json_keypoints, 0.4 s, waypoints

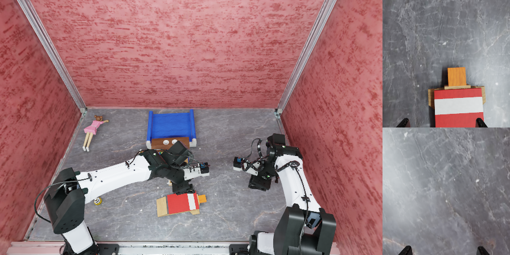R 241 -307 122, 14 22 -97, 93 -36 5, 55. L 220 -65 124, 3 -52 -85, -99 -13 4, 56. Camera -126 -62 893, 64 0 -77, 0 -100 0
{"right": {"points": [224.4, -333.9, 238.3, 205.8, -293.7, 120.6, 275.7, -320.8, 124.2]}, "left": {"points": [216.2, -2.5, 226.6, 182.2, -69.7, 125.7, 257.8, -59.8, 122.5]}}

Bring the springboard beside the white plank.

{"right": {"points": [216.9, -339.0, 241.2, 195.1, -300.4, 123.3, 266.3, -327.7, 125.9]}, "left": {"points": [197.7, -21.7, 194.4, 169.3, -89.6, 91.9, 245.4, -75.9, 91.0]}}
